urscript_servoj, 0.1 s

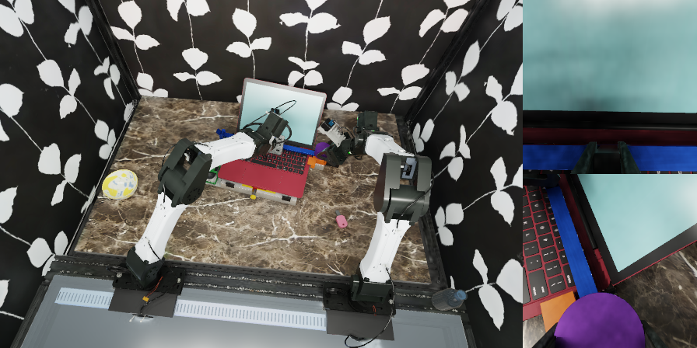R joints 0 117 82 -28 -37 -49, 471 -205 86, 37 60 -71, 84 -54 -2, 56. L joints -38 133 104 -20 -19 -21, 504 -17 77, 68 -13 -72, -17 -99 1, 16. Camera -175 -28 909, 54 4 -84, 9 -100 2
servoj([-0.0022, 2.0377, 1.4360, -0.4953, -0.6466, -0.8503]) # right
rq_move(106) # right
servoj([-0.6573, 2.3216, 1.8182, -0.3484, -0.3325, -0.3639]) # left
rq_move(213) # left

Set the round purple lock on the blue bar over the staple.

servoj([0.0165, 1.9564, 1.3336, -0.3834, -0.5784, -0.7210]) # right
rq_move(215) # right
servoj([-0.6592, 2.3330, 1.7993, -0.3176, -0.3395, -0.3572]) # left
rq_move(255) # left
